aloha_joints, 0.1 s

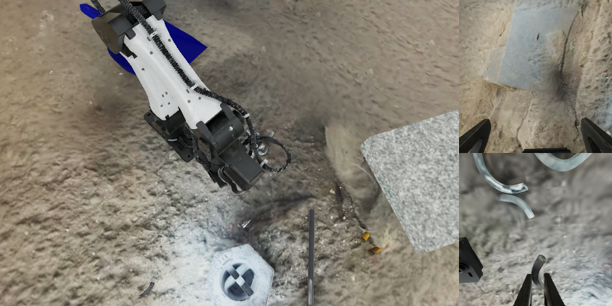R joints 91 78 45 -59 0 -81, -1 -206 59, 1 -5 -100, 15 99 -4, 12. L joints 12 78 98 -83 7 12, 279 439 309, 46 -2 -89, -2 -100 1, 94. Camera 151 -13 772, -27 -28 -92, -72 69 0
[0.212, 1.359, 1.705, -1.457, 0.118, 0.202, 1.00, 1.581, 1.366, 0.788, -1.038, 0.005, -1.408, 0.13]

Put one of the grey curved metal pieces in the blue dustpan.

[0.212, 1.359, 1.705, -1.457, 0.118, 0.202, 1.00, 1.172, 1.308, 0.796, -1.071, 0.005, -1.357, 0.00]
